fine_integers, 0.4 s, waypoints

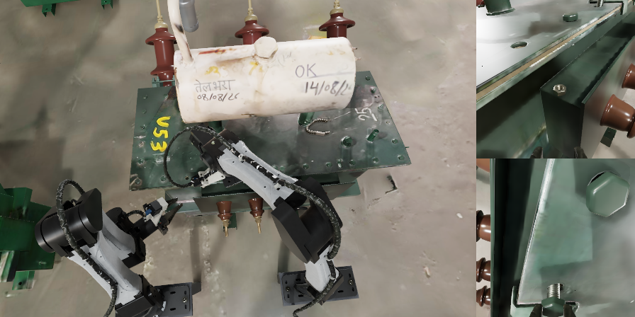R 337 -29 26, 15 -17 -97, 96 25 11, 15. L 275 165 -46, 59 -78 -22, -80 -59 -6, 22. Camera 58 -22 803, 38 -2 -92, -10 -100 -1
33671,-2904,2585,17912,23004,-578,1546,27517,16541,-4573,18664,-9954,15339,2202

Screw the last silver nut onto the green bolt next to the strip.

33763,-2745,1494,17827,23136,-763,0,27534,16550,-4561,18673,-9952,15326,2234
